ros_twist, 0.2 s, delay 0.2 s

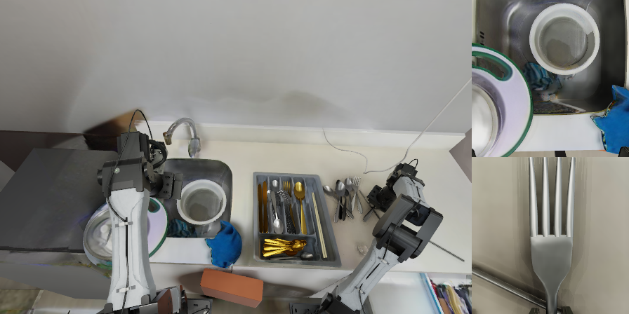R 390 -512 25, 16 -15 -98, -68 -73 0, 16. L 274 277 293, 43 -1 -90, 0 -100 1, 92. Camera -69 72 877, 63 0 -78, 3 -100 3

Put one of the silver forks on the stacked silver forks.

right_twist: {linear: {x: -0.003, y: 0.049, z: 0.119}, angular: {x: -0.05, y: -0.06, z: 0.23}}
right_gripper: {position: 0.000}
left_twist: {linear: {x: 0.000, y: 0.000, z: 0.000}, angular: {x: 0.00, y: 0.00, z: 0.00}}
left_gripper: {position: 0.092}
